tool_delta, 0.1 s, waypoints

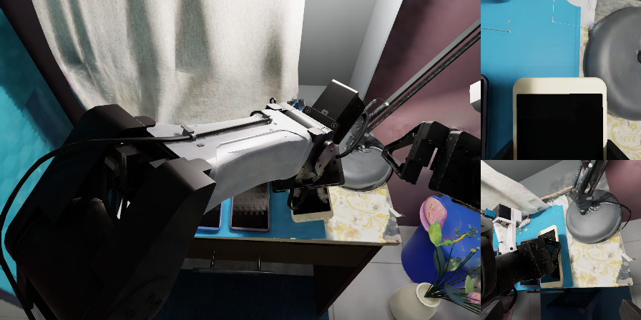R 225 353 246, -25 71 66, 89 44 -13, 94. L 116 519 340, 20 90 40, 98 -21 0, 70. Camera 581, -1 81 59, 100 1 0

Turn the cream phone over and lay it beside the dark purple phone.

R482531497474481482501 L496489515520502515490
